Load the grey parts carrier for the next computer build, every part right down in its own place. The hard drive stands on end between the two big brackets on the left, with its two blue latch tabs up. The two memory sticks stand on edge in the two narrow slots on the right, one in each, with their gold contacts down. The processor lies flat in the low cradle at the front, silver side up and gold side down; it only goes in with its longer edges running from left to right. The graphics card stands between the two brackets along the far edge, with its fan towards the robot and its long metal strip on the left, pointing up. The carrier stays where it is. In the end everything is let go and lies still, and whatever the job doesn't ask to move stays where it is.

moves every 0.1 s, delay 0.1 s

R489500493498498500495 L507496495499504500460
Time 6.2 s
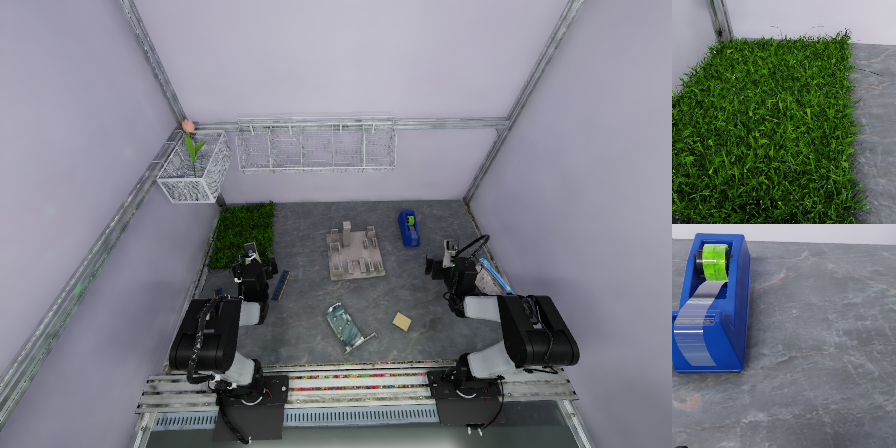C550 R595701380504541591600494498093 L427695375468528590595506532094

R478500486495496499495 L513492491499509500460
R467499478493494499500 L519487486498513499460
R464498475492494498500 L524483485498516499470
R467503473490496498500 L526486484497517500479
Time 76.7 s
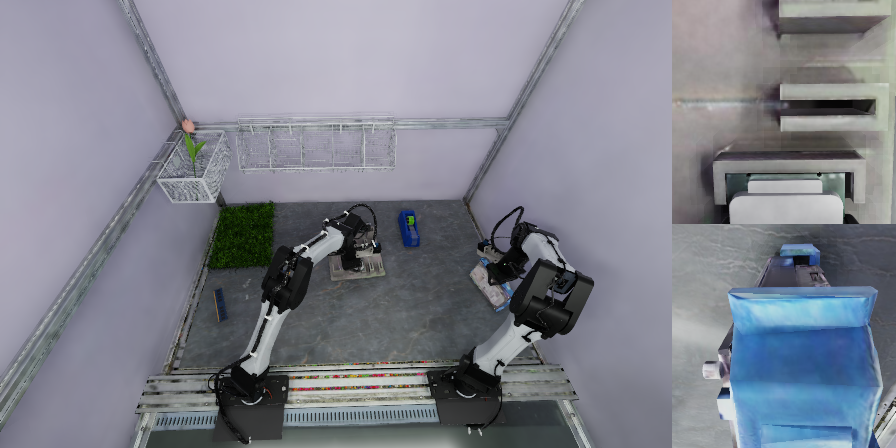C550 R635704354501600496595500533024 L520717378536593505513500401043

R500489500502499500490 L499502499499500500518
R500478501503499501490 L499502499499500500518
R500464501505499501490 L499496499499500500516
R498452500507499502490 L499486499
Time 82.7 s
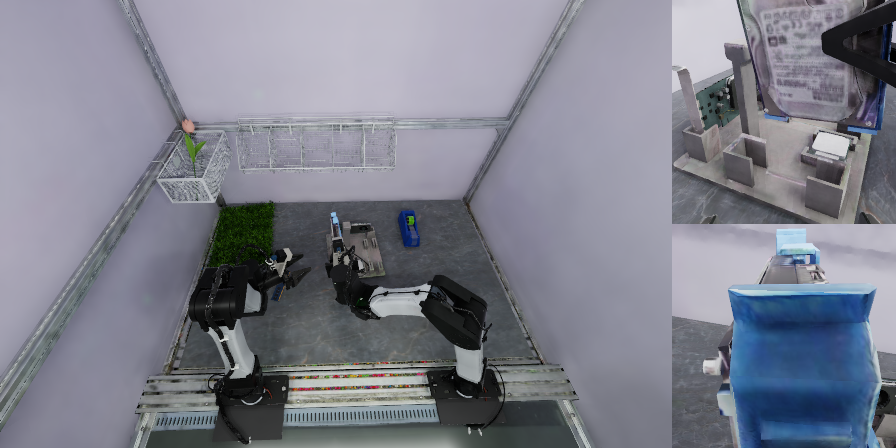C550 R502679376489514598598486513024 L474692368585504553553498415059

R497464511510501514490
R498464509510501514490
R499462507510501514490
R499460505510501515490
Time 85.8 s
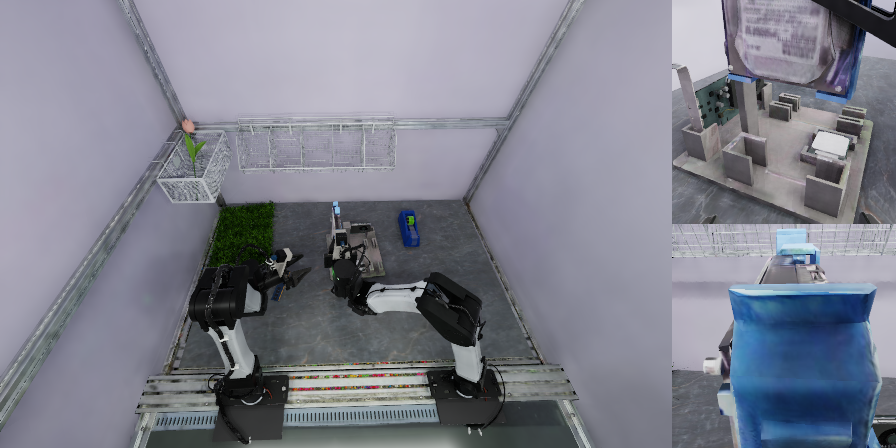C550 R500674380489502599599501511024 L474692368585504553553497415059

R501542500
R501533499
R501529499
R501527499
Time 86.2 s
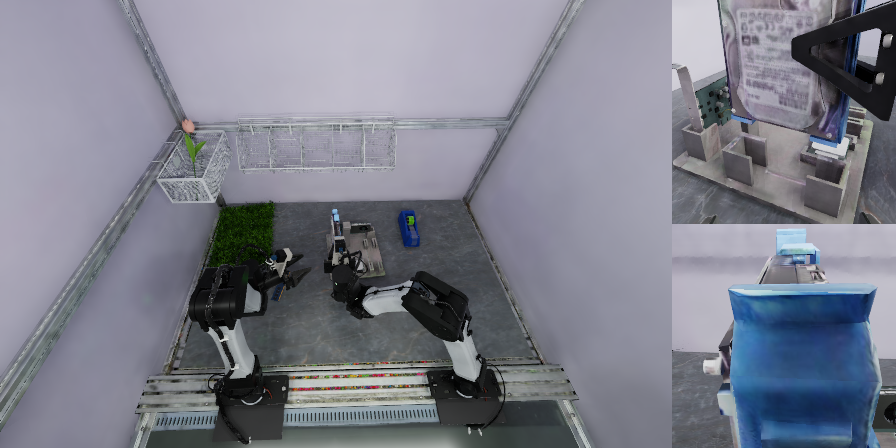C550 R500681380490503599599501510024 L474692368585504553553497415059

R502531498
R503532498
R503531498
R502528498
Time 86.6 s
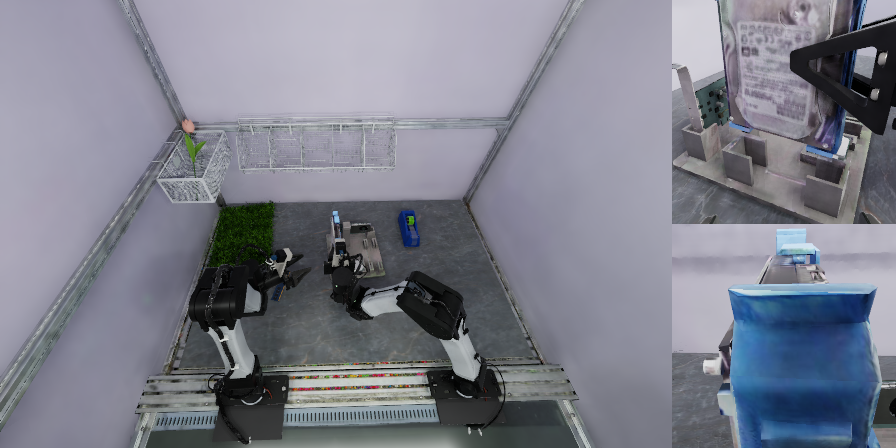C550 R500683380490502599599503510024 L474692368585504553553497415059

R503528498
R503529498
R503530498
R503531498498499498490
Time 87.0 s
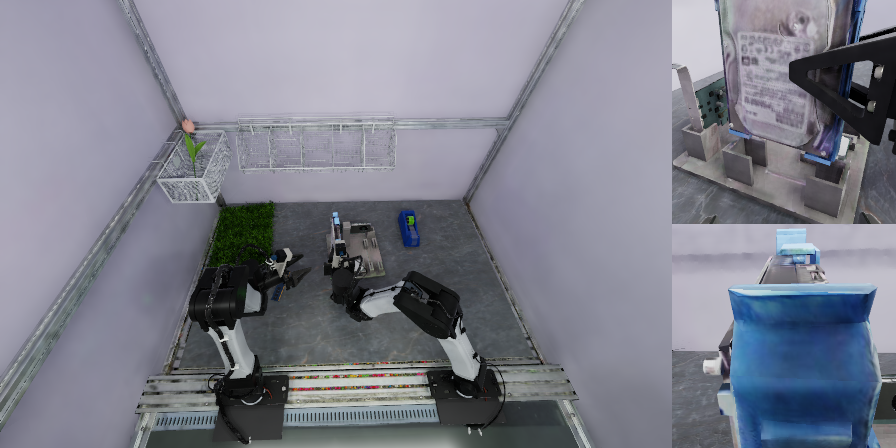C550 R500686380490502599599503510024 L474692368585504553553497415059

R503528498498500497490
R504525497498500498490
R504522497498500498490
R503522497498499498490
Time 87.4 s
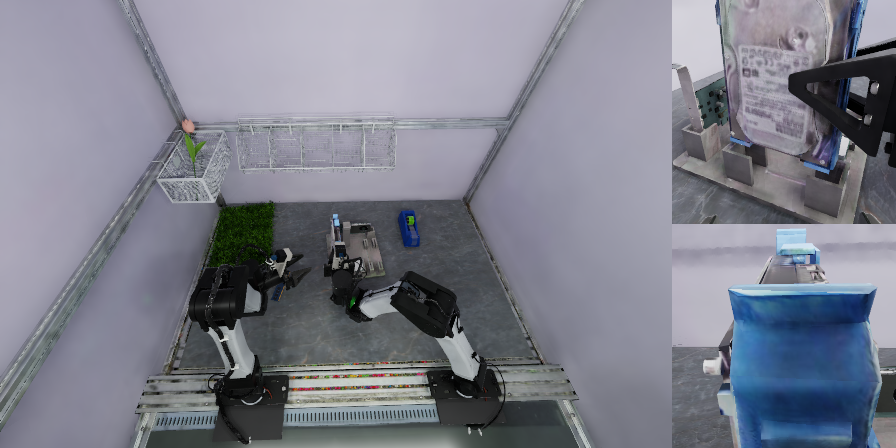C550 R500687380490502599599503510024 L474692368585504553553497415059

R503522497498499497490
R503522497498499497490
R503520498498500497490
R501514499
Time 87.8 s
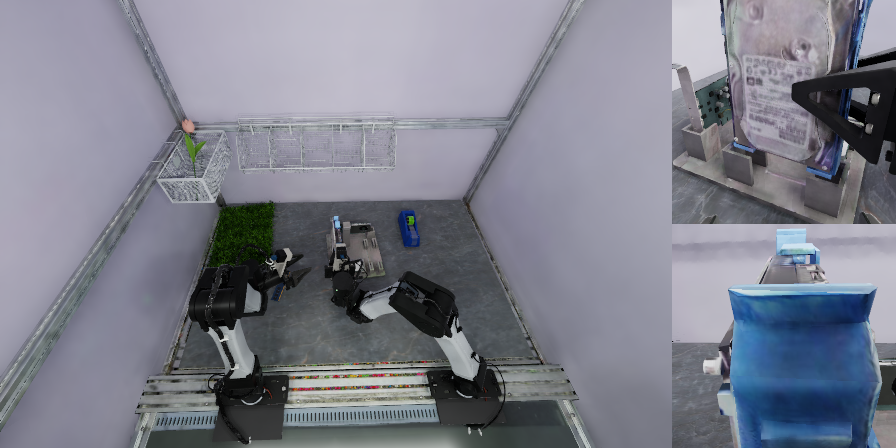C550 R500690380490503599599503510024 L474692368585504553553497415059

R500505500
R500498500
R500496500
R500497500
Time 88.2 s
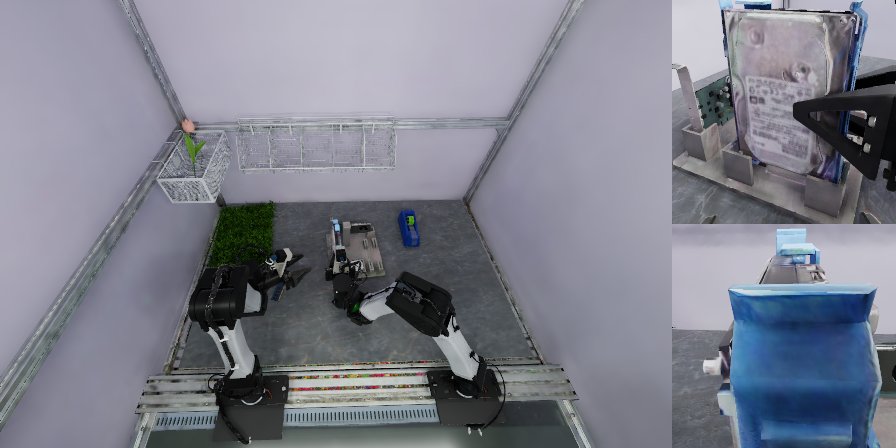C550 R501693380489504599599501511024 L474692368585504553553497415059

R500498500
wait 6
R500504500
R500509500500499499490
R500510500
R500514501
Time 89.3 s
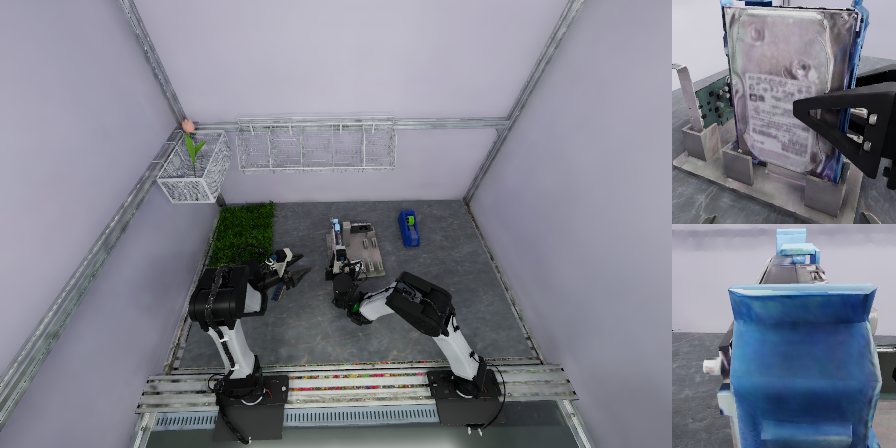C550 R501693380489503599599502511024 L474692368585504553553497415059

R501518501
R501519501
R501516501
R500514500
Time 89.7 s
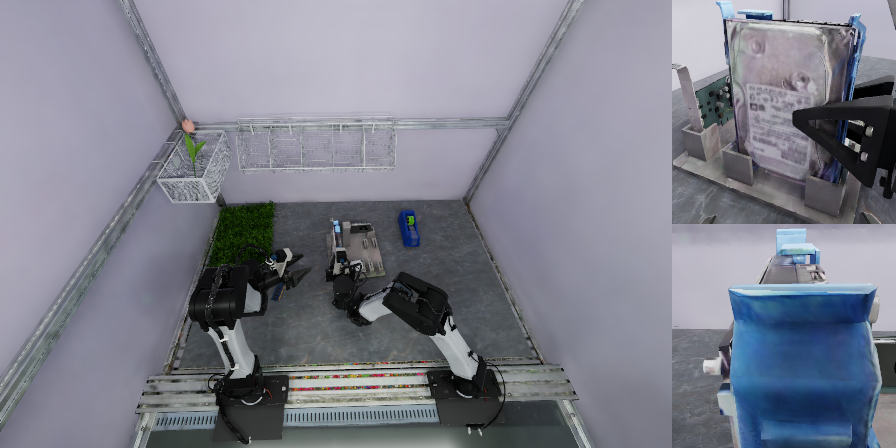C550 R501696380489504599599502511024 L474692368585504553553497415059

R500514500
R500514500
R500513500
R500510500
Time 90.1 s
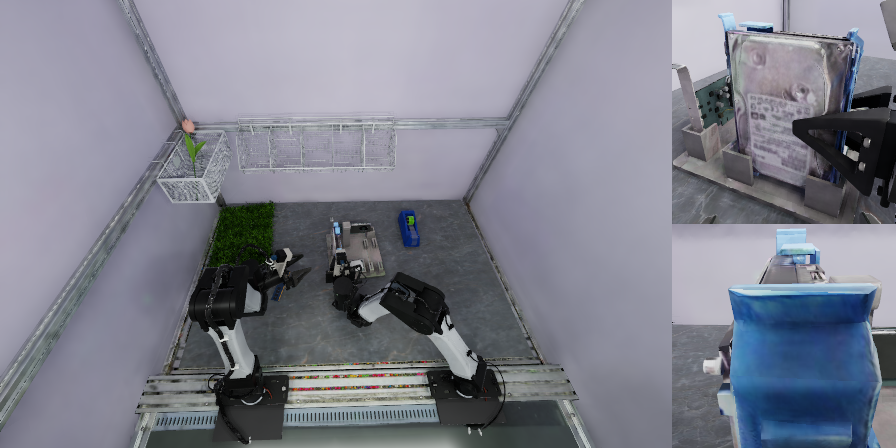C550 R501698380489504599599502511024 L474692368585504553553497415059

R500507500
R500506501
R500506500
R500506500
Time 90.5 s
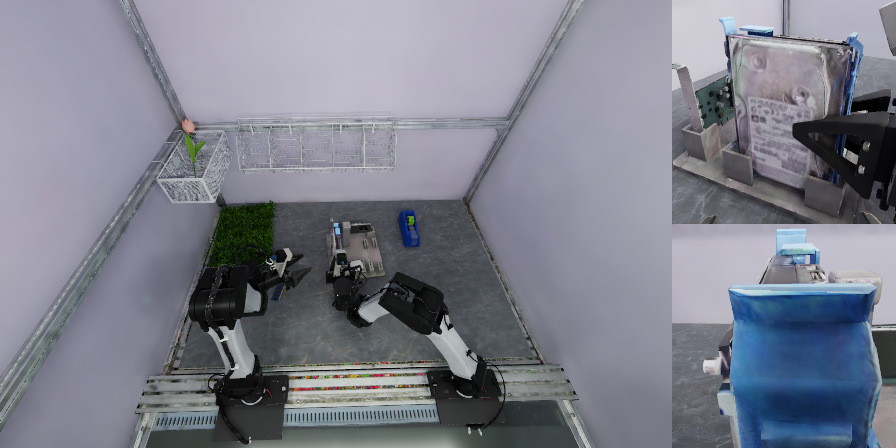C550 R501699380489504599599502511024 L474692368585504553553497415059

R500505500
R500502501
hold
hold
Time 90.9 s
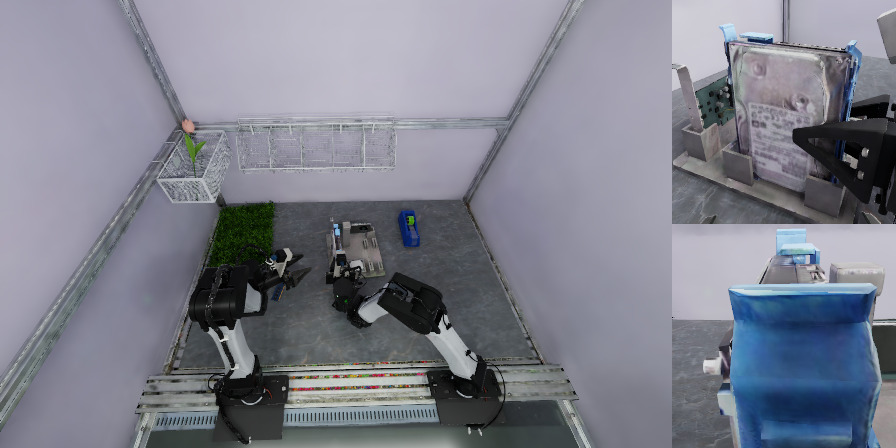C550 R501700380489504599599501511024 L474692368585504553553497415059

R500501500500499500527 L498502502497498502493
R500501500500499500527 L496505504494496503493
R500502500500500499524 L493508507489493505495
R500510500497500495500 L491512509485491507500
R501513489496500494500 L489516510481489509500
